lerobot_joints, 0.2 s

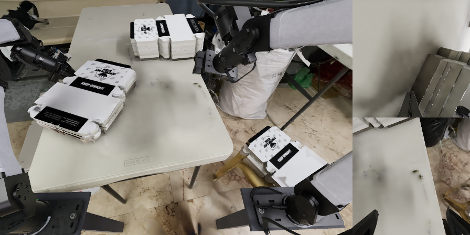R joints 25 96 66 -25 3 28, 391 -133 113, 54 21 -82, 1 -97 -24, 91. L joints 20 152 132 -76 44 9, 492 372 16, 16 -66 -73, 18 -71 68, 0. Camera -44 -9 460, 59 -3 -81, -3 -100 2
{"right_j1.pos": 25.0, "right_j2.pos": 96.0, "right_j3.pos": 66.0, "right_j4.pos": -25.2, "right_j5.pos": 2.6, "right_j6.pos": 27.9, "right_grip.pos": 99, "left_j1.pos": 20.5, "left_j2.pos": 152.5, "left_j3.pos": 132.1, "left_j4.pos": -76.3, "left_j5.pos": 43.6, "left_j6.pos": 9.0, "left_grip.pos": 0}

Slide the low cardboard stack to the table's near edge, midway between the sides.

{"right_j1.pos": 15.0, "right_j2.pos": 85.2, "right_j3.pos": 58.7, "right_j4.pos": -22.7, "right_j5.pos": 1.4, "right_j6.pos": 7.4, "right_grip.pos": 100, "left_j1.pos": 20.5, "left_j2.pos": 152.5, "left_j3.pos": 132.1, "left_j4.pos": -76.3, "left_j5.pos": 43.5, "left_j6.pos": 9.1, "left_grip.pos": 0}
